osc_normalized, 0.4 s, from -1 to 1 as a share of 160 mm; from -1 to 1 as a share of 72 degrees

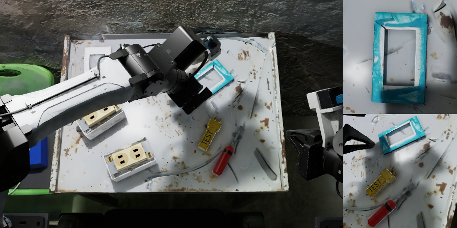R 176 -206 842, 56 48 -68, 35 -88 -33, 0. L 326 -20 737, 29 -36 -89, -78 -63 1, 92. Camera -1 -8 1504, 31 4 -95, 1 -100 -3

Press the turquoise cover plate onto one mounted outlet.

[0.000, 0.000, 0.000, 0.000, 0.000, 0.000, 1.00, 0.000, 0.000, 0.003, -0.001, -0.002, -0.001, -0.95]
